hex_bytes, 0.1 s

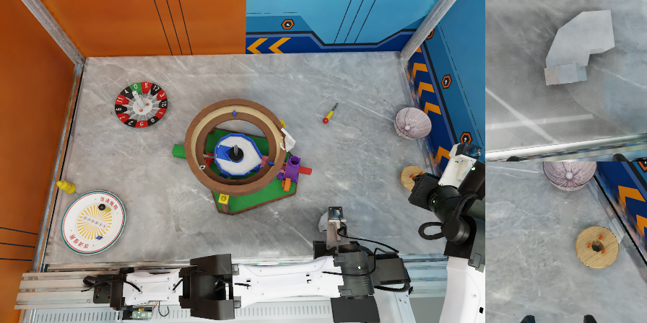R 416 613 185, 25 76 60, 93 -1 -38, 29. L 228 758 59, 14 92 36, 99 -14 -2, 56. Camera 837, 0 93 36, 100 0 0

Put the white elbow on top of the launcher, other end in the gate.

8028028077F4802803B0580980381B7F080380164B
